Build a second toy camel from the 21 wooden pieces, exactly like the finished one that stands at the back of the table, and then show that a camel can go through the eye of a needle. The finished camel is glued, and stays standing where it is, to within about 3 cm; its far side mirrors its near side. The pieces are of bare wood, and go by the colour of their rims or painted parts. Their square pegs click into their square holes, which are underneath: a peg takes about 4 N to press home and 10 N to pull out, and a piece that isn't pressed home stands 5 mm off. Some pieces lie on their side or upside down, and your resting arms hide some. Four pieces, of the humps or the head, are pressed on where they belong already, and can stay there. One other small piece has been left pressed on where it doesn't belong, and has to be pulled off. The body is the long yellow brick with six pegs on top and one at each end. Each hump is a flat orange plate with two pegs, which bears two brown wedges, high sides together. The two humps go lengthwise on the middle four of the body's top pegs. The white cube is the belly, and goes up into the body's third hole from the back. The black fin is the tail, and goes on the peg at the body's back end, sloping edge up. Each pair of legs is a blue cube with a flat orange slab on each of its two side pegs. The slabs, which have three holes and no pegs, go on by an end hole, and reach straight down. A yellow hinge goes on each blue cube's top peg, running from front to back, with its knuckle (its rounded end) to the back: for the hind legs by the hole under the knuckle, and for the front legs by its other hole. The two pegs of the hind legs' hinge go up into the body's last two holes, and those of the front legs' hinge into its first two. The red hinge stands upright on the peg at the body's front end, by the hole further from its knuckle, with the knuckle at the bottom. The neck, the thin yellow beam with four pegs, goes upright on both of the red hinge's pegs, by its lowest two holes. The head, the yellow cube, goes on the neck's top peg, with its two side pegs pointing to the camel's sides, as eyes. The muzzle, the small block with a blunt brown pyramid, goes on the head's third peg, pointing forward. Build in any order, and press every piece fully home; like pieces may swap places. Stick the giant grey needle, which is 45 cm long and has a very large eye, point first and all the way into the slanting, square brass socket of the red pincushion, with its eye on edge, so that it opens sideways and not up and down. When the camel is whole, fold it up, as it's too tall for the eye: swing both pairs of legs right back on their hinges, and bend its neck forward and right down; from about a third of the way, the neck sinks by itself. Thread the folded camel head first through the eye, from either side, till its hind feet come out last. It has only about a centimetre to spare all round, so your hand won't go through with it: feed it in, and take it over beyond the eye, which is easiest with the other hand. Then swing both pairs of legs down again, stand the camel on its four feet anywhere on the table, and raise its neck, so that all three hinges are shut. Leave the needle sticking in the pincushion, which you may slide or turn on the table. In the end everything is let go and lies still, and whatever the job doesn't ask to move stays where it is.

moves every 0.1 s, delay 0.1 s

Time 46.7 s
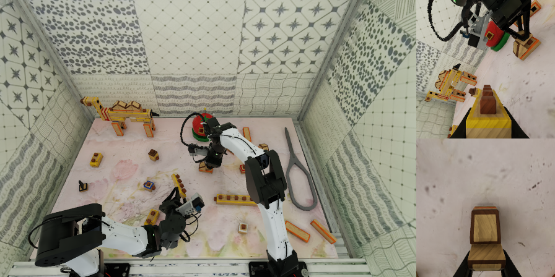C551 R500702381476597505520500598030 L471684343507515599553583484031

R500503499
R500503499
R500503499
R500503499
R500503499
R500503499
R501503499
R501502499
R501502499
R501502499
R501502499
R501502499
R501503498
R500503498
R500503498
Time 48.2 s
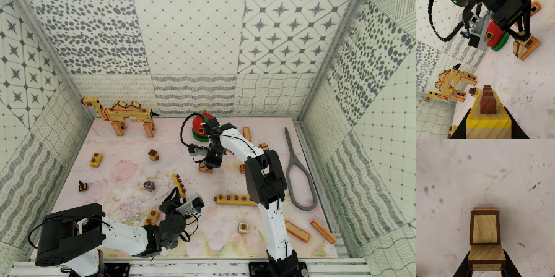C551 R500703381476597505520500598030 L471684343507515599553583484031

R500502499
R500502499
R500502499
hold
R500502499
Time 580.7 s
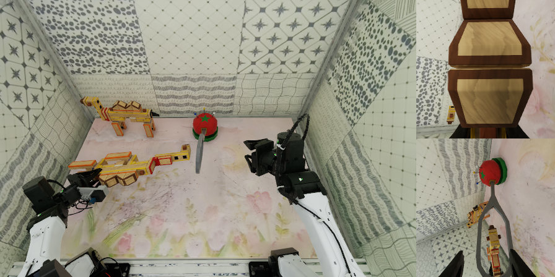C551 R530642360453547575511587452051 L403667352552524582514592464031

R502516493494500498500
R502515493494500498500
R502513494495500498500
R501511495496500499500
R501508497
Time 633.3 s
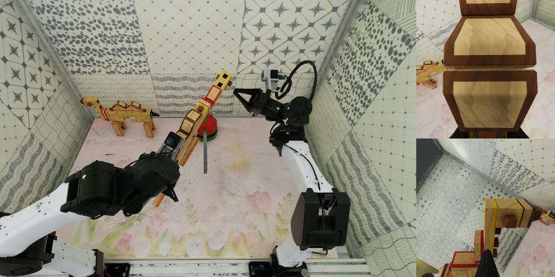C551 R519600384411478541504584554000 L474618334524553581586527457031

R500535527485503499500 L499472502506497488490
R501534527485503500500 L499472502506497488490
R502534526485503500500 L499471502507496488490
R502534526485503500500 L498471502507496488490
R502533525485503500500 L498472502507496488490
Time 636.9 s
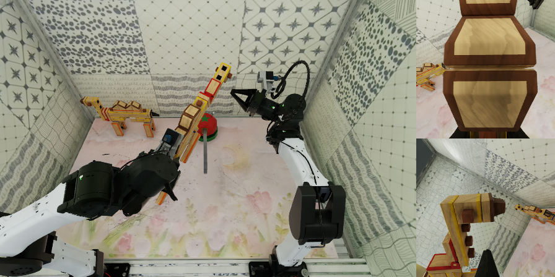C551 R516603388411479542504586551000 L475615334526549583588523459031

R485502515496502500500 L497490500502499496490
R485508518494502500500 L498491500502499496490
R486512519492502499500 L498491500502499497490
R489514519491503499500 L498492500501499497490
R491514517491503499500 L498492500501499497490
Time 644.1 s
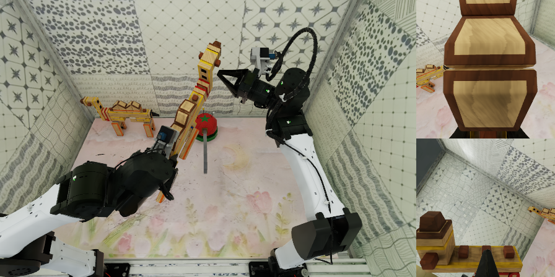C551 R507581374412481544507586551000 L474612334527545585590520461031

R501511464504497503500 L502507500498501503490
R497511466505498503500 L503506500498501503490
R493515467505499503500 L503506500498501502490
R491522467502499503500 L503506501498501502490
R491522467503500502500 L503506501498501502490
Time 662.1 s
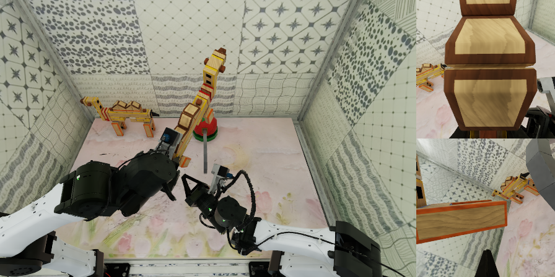C551 R482640334434490574527589536000 L475614333528548583588521458031

R528479503503489506500
R523480503503485504500
R518481501503482503500
R515480500504480501500
R513474498505479501500
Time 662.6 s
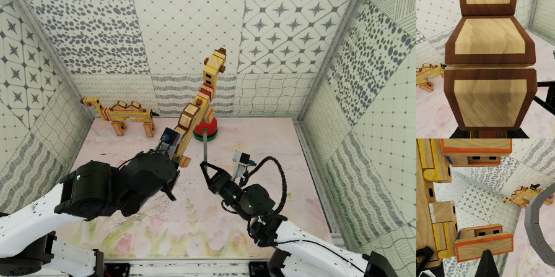C551 R496632341429482568518589542000 L475614333528548583588521458031

R511468496506479501500
R509465493506480501500
R503473489505484501500
R501479490504485499500
R502483493503488499500
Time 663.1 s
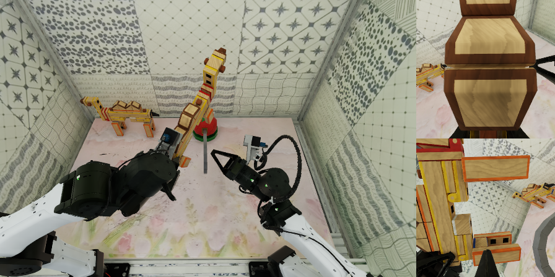C551 R501623342418479554510587548000 L475614333528548583588521458031

R506482498503491499500
R505481497504492499500
R504483496504493499500
R504484496503494499500
R504486496503495500500
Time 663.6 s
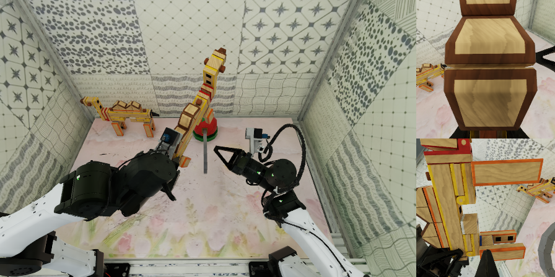C551 R504620344414481547508586550000 L475614333528548583588521458031

R504486498503496500500
R504486499503496499500
R504485499504497500500
R502486497504498500500
R501489496503499501500
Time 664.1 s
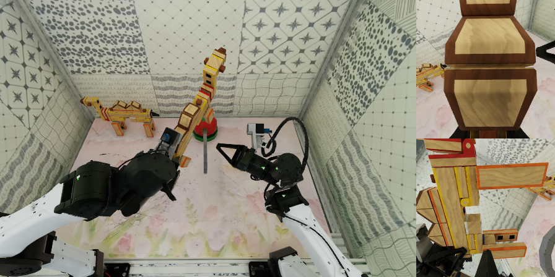C551 R505618344411482543507586550000 L475614333528548583588521458031

R501489497503499501500
R501489498503500501500
R501489498503501501500
R501489498503501501500
R502490498503501501500
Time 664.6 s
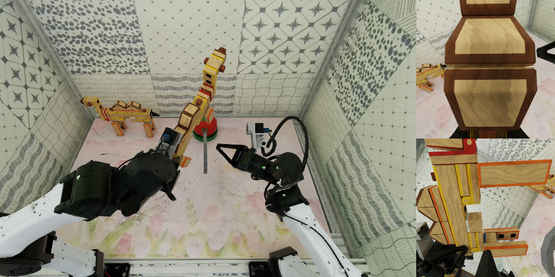C551 R505618344411482542506586550000 L475614333528548583588521458031

R502489498504501501500
R502489498504501501500
R502489498504501501500
R502489499504501502500
R502489499504501502500
R502489499504502502500
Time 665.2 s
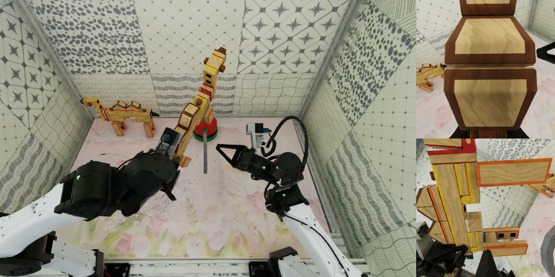C551 R505618344411483541506586550000 L475614333528548583588521458031

R502489498504502501500
R502489498504502501500
R502489498504502501500
R502489498504502501500
R502488498504502501500
R502489498504502501500
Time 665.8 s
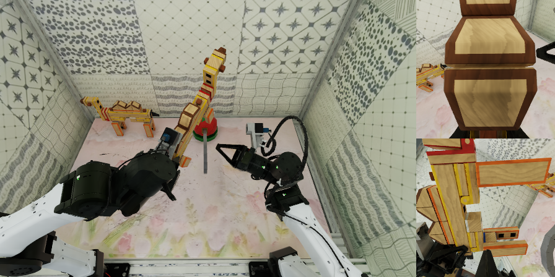C551 R505618344411483541506587550000 L475614333528548583588521458031

R502490498504502501500
R502491499504502501500
R502491499504502501500
R502491499504502501500
R502491498504502501500
R502491498504502501500
R503487503504501502500
R504483507503501502500
R505476514503501502500
R506472517503500502500
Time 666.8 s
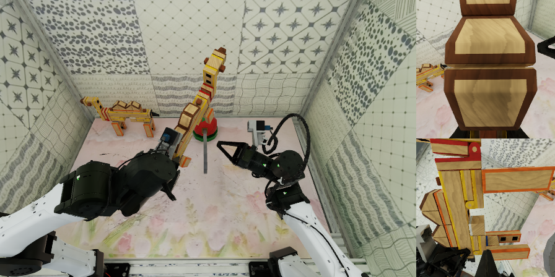C551 R506614346411481542506586551000 L475614333528548583588521458031

R506467521502498502500
R507464523502497502500
R508458526502497502500
R508454528502496502500
R507452529502496502500
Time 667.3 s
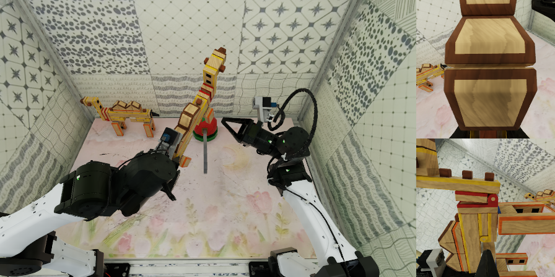C551 R509598358412478542504584554000 L475614333528548583588521458031

R506453530501496501500
R504458529500496501500
R502463528498497500500
R498471526497497500500
R495477526495498499500
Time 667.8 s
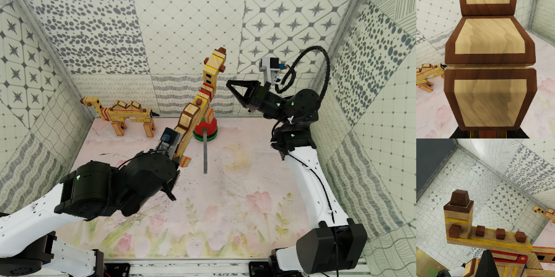C551 R511578370411474537502580560000 L475614333528548583588521458031

R488488522495498500500
R482496520494499500500
R480503516494500500500
R480503514495501500500
R486505507497503500500
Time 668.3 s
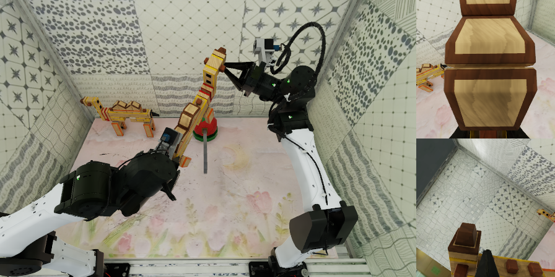C551 R506572375410475536500582558000 L475614333528548583588521458031

R489506500498504500500
R490508494498503500500
R490509488499503500500
R491508485
R492507485
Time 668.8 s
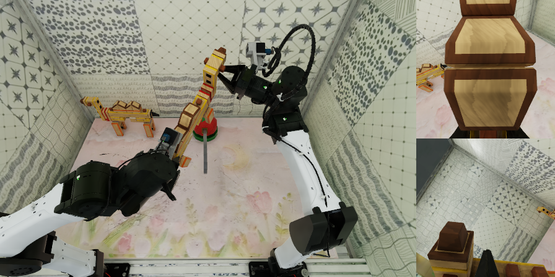C551 R502575373411476538501583556000 L475614333528548583588521458031

R492507488
R492508490
R492508491500498498500
R491508491499497498500
R491508491499496498500
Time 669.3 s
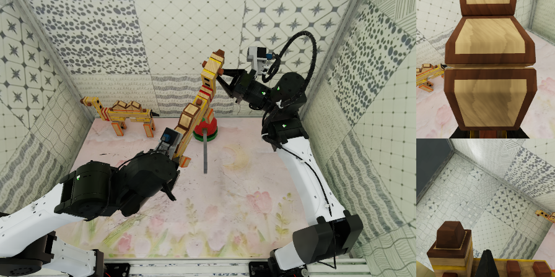C551 R502575372413474542503583556000 L475614333528548583588522458031

R491508491499496498500
R495504496499496497500
R498500502499496497500
R502497508499496497500
R504496514500496498500
R511502510499497499500
R515508504497498499500
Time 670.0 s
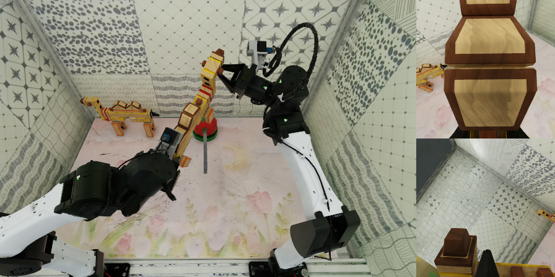C551 R503573374411476539503582557000 L475614333528548583588521458031

R522512494498498500500
R526515488
R527515480
R522509475502497500500
R516506474503497500500
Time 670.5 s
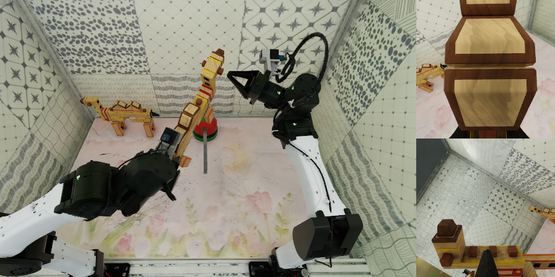C551 R514580373411478541504585553000 L475614333528548583588521458031

R509502480503497500500
R507504485502497500500
R506507489
R507509491
R507508490
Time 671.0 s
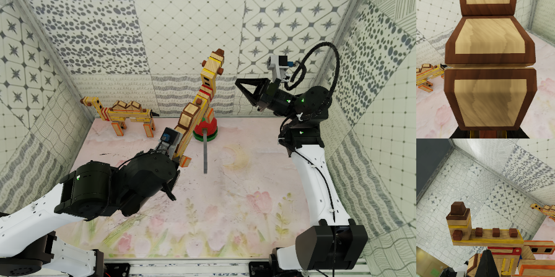C551 R518581368410477538503583555000 L475614333528548583588521458031

R506506489
R504503490
R504504491
R504506492
R504507494
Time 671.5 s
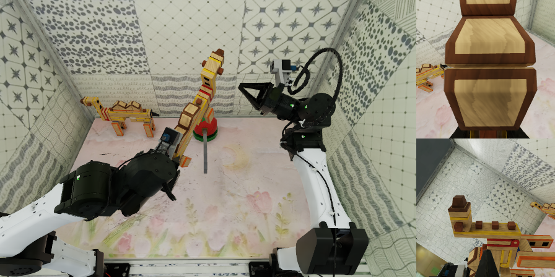C551 R520583366410477537502583556000 L475614333528548583588521458031

R503505495
R502503496
R501503497
R501503497
R501503497
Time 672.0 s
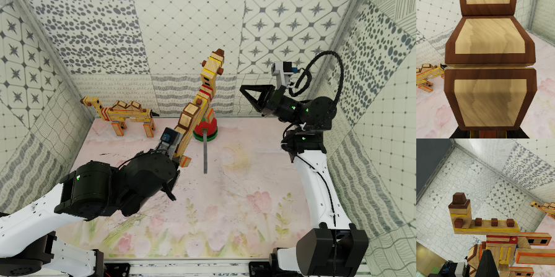C551 R520583365410477537502582557000 L475614333528548583588521458031

R501503498
R501503498
R501503498
R501503498
R501503498
R501503498
R500502499
R500501499
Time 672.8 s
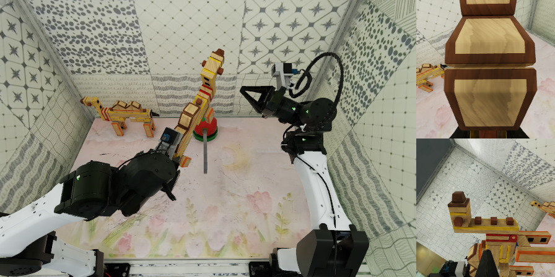C551 R520584365410477537502583556000 L475614333528548583588521458031

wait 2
L492501500498500498490
L485502500496500497490
R500506498497500500500 L474506498492500495490
R500512497495500499500 L465507498490499493490
R501520496491500498500 L459515497487498491490
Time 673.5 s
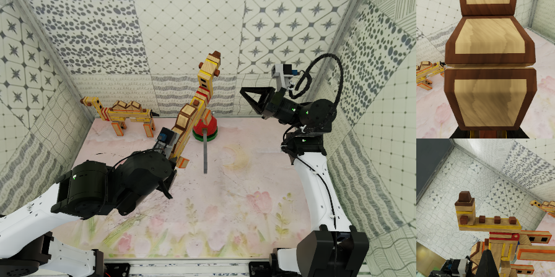C551 R520585364410477538502584555000 L470615334528551581589518458031

R501526496488500498500 L460522496485498491490
R501523498490500498500 L473522494487500493490
R500528498489500497500 L485530495486501495490
R500531498488500497500 L493537496485501496490
R501534496487499497500 L495541498485501496490
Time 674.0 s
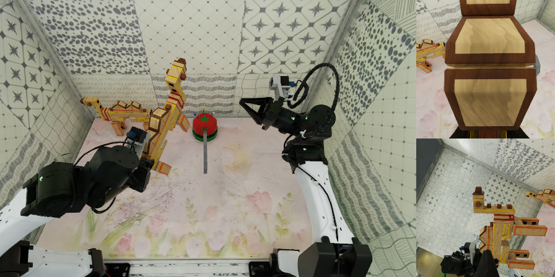C551 R520594361410484540503591542000 L456624334526561575592508462031

R501536495486499497500 L497541500486500496490
R501538494485498496500 L499538500487500495490
R500539494484498496500 L502534501489501494490
R500538494485498497500 L502535501490500494490
R500537494485498497500 L502536500490500494490
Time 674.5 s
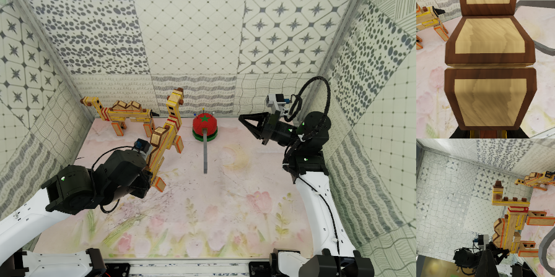C551 R521607358409494541505597524000 L451644335519575563593506465031

R500536494486498498500 L501535499490500495490
R500533493487497498500 L500535499490500494490
R500532493488497498500 L500536498490500494490
R500525494491497498500 L501528497492501494490
R500522494492498499500 L502524496493501494490
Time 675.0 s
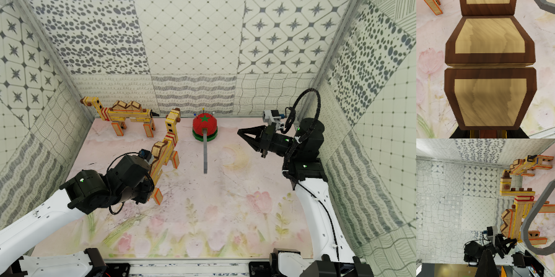C551 R521619356408503540506600506000 L447661335514584552595504468031

R500518494494498499500 L504520497495501493490
R500516495495498499500 L504518497496501493490
R499510496497498499500 L505511497497502494490
R499506497 L506509498498502494490
R499504498 L507507499499502494490
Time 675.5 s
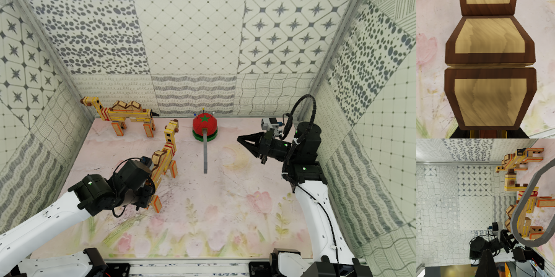C551 R521623355408506539506600499000 L446669334514587548595502469031

R499502498 L506509499499502494490
R499502498 L505508498499502495490
R499502498 L505505498499502495490
R499502498 L506504498499502495490
R499502498 L506504498500502495490
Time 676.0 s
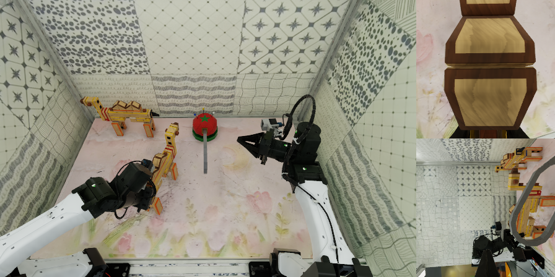C551 R521624355408506539506600498000 L446673334514587547595501470031

R499502498 L505506498500502495490
R499501499 L505505498499502495490
L505502498499502495490
L506498499499502495490
L506498498500502495490
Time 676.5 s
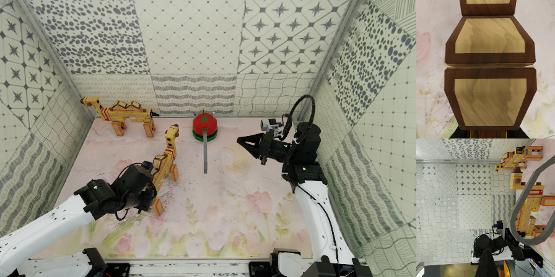C551 R521624355408506538507600500000 L446675334514587547595501470031

L505498498499502495490
L505498498499502496490
L505498497499502496490
L505498497499502496490
L505498497499502496490
L505498497499502496490
L505498497499502496490
L505499498499502496490
L504499499499502497490
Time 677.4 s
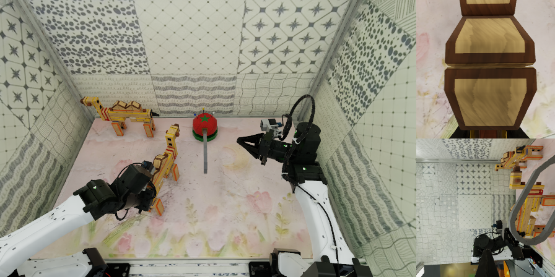C551 R521624355408506538507600500000 L446675334517587547595498469031

L502500499
hold
hold
hold
hold
hold
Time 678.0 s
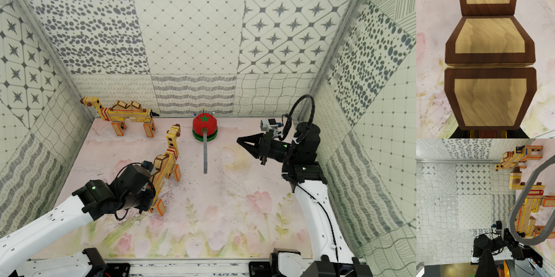C551 R521624355408506538507600499000 L447675333518587546595497468031

hold
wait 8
L501503500
L501506499500500501490
L502509498
L502509498501500502490
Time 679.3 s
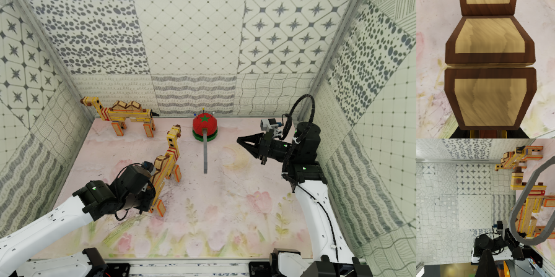C551 R521624355408506538507600500000 L447676333518587546595497468031

L502507499
L502505500502499502490
L502503501502499502490
L501504501502498502490
L500504501501498502490
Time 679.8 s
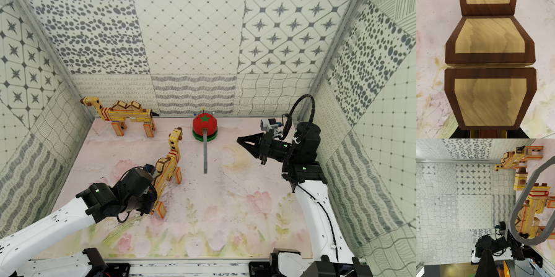C551 R521624355408506538507600500000 L448678333518587546594498467031

L500504501501498502490
L497507497499499504490
L495510494497499505490
L493513491495499506490
L491515489493500507490
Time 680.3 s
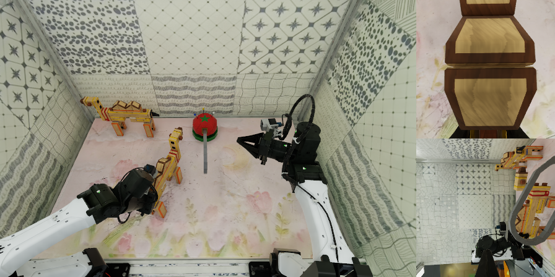C551 R521624355408506538507600500000 L448679333518587547594498467031

L489518486492500508490
L487521483490500510490
L487519484491500509519
L488518484491500509519
L488517485492500509518
L488518484491500509500
L487513481490500509500
L486508478489500510500
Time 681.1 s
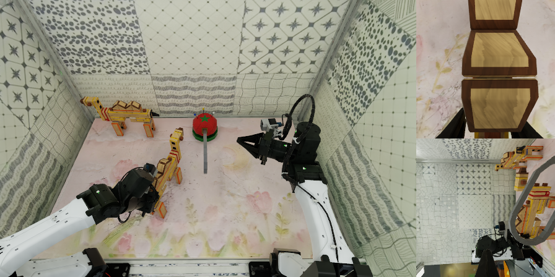C551 R521624355408506538507600500000 L448678334519585549595498468049

L485498475489500510500
L483490473489500510500
L480484470488500511500
L477481468487500512500
L476482468487500513500
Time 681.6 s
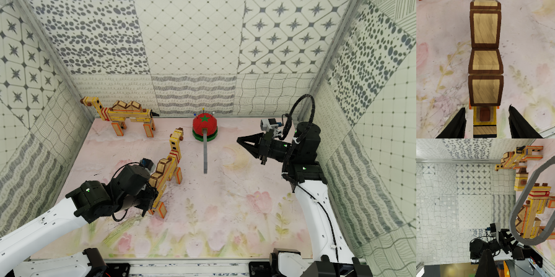C551 R521624355408506538507600500000 L449664333522582552594495467049

L476484468487500513500
L476490469487500513500
L477494472487500513500
L478500475487500513500
L480504477487500514500
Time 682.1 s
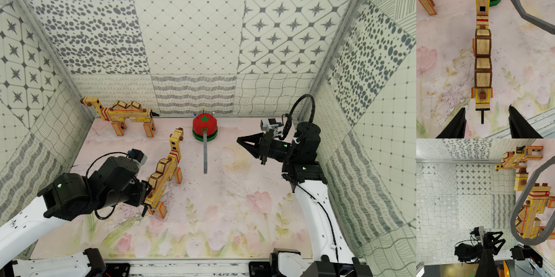C551 R521624355408506538507600500000 L448648329526580554594492467049

L482515479487500514500
L484522480486500515500
L484527482486500515500
L486526483487501514500
L487525484487501514500
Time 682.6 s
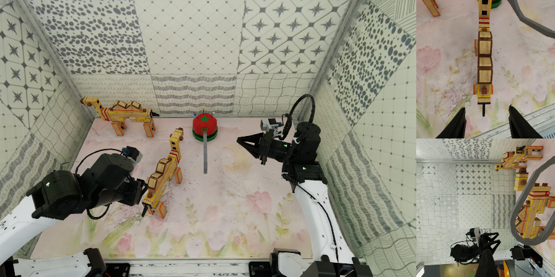C551 R521624355408506538507600500000 L447645328525581554594493468049

L487524484488501513500
L487524484488501513500
L487524484488501513500
L487524484488501513500
L487524484488501513500
L487522484488501512500
L488518486490500511500
L488514487492500508500
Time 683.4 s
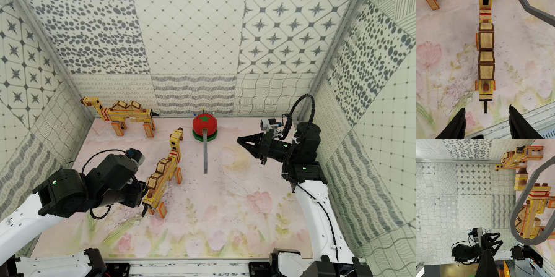C551 R521624355408506538507600500000 L446649327520585549595497468049

L489510488493500507500
L489509490494500506500
L490509490494500506500
L490508490495500505500
L490508491495500505500
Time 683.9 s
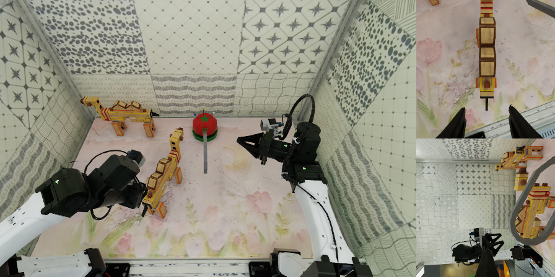C551 R521624355408506538507600500000 L446649326519585548595497468049

L490508491495501506500
L490508490495501506500
L490508491495501506500
L490508491495500506500
L490508491495501506500
L490508491495501506500
L490508491495501506500
R500500500500500500540 L490508491495500505500
R500500500500500500540 L490508491495500505500
R500500500500500500535 L491507491495500505500
R500500500500500500511 L492507492495501505500
R500500500500500500505 L492507492496501505500
L493506493496501504500
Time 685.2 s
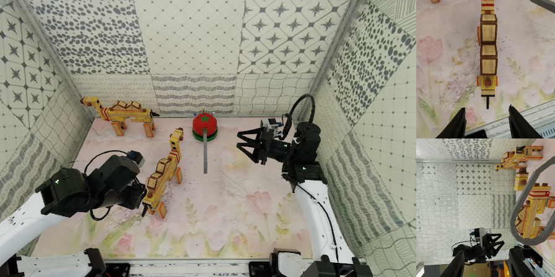C551 R521624355408506538507600500050 L445650326518586548595498468049

L493506493496500504500
L493506493496500504500
L493506493496500504500
L493506493496501504500
L493506493496501504500
L494505494496501503500
L495505494497500503500
L496504495497500503500
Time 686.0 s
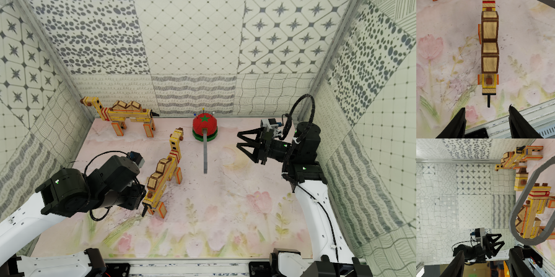C551 R521624355408506538507600500050 L444650325517587547595499468049

L496504495497500503500
L495504496497500503500
L496503496498500502500
L496503496
L496503496498500502500
L496503496
L496503496498500502500
L496503496498500502500
L496503496498500502500
L496503496
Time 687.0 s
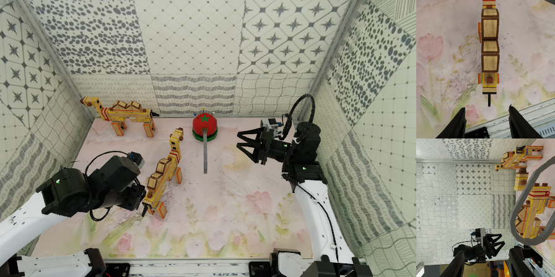C551 R521624355408506538507600500050 L444650325516587546595500468049

L497502497
L498502498
L499501498
hold
hold
